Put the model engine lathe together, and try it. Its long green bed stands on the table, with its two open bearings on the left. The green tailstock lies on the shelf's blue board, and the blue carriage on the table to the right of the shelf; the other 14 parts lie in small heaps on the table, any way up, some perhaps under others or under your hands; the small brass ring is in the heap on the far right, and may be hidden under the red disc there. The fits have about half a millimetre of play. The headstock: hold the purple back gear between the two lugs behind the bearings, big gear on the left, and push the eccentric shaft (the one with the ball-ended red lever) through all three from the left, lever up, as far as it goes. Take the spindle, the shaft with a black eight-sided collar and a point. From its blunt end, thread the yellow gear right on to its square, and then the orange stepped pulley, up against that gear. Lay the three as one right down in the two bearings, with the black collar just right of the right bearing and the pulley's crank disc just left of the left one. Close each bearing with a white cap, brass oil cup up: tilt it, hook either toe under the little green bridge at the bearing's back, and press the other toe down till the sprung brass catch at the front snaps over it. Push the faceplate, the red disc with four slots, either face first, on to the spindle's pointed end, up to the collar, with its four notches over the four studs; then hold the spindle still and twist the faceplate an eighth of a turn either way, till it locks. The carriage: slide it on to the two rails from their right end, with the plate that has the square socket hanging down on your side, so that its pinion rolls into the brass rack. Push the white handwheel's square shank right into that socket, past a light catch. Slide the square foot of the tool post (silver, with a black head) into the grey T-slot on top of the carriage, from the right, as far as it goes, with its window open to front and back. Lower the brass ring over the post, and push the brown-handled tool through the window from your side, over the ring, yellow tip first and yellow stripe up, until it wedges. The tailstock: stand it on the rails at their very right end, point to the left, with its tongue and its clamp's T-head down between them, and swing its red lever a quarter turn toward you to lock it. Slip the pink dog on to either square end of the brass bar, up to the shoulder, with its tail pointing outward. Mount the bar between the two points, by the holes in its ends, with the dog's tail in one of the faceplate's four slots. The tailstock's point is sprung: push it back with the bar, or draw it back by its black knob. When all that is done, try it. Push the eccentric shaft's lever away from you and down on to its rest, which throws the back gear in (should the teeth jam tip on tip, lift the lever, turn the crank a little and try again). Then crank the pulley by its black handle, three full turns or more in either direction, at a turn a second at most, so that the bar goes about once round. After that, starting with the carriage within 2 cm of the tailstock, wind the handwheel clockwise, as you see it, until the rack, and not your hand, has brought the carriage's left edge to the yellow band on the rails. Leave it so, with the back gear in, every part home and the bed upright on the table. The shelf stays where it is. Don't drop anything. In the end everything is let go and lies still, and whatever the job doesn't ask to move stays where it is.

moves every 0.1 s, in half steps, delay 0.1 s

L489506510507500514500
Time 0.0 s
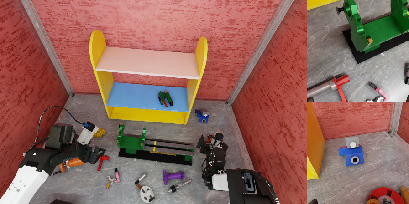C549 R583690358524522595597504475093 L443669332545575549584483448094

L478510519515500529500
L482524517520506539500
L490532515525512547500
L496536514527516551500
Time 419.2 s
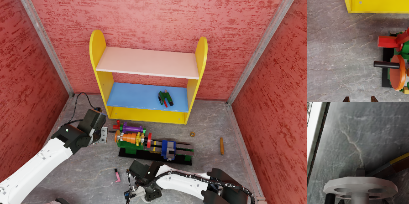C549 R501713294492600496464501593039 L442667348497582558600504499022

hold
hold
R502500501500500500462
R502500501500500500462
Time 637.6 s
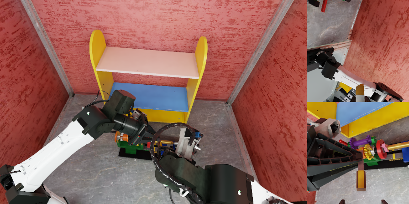C549 R511625308468558575584554494037 L509633323584553494552422534009

L500504500
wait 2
R496508509
R494514520501502503500
R490520527
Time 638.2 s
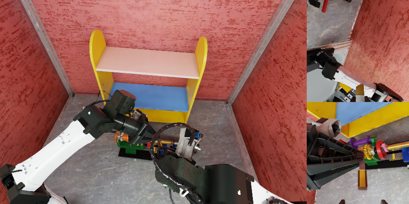C549 R511625308468558575584554494037 L509633323584554494552422534009

R489522528
R487512520
R488506516501496506500
R489504514501496506500
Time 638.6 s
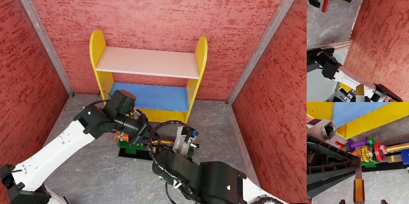C549 R510629311470559575584553493037 L509633323584554494552422534009

R491506518
R492508516
R491508513
R490506512
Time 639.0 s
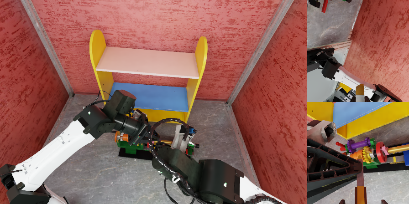C549 R509630313469559575584554492037 L509633323584554494552422534009

R492504509
R495502508
R496502507
R497502505
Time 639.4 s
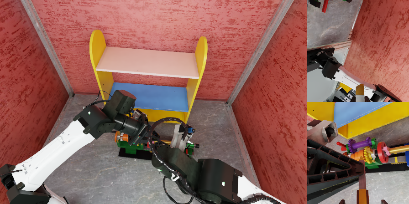C549 R509630314468559575584554493037 L509633323584554494552422535009

R497502505
R497502505
R500502504
hold
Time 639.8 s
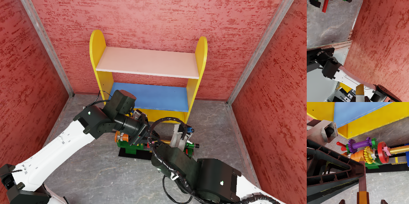C549 R508631315468559575584554493037 L509633323584554494552422535009

hold
R501494498
hold
hold
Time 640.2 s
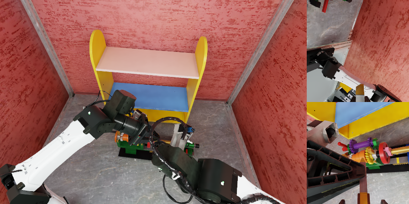C549 R508630315467558575583555494037 L509633323584554494552422535009

hold
R500500500500502500464
R500500500500502500463
R500500500500502500485
